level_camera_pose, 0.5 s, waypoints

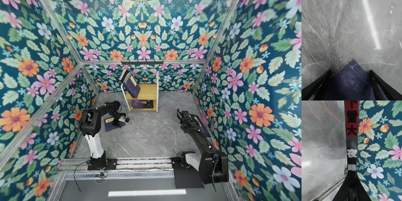R 366 743 347, 75 61 26, 59 -79 16, 10. L -272 878 448, 26 96 -10, -36 0 -93, 90. Camera 891, 0 77 64, 100 0 0
R592686337575561526559421516010 L432719362526596490464500407090

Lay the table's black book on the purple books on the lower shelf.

R573682339571556544549417527000 L423720367529595492478498402088
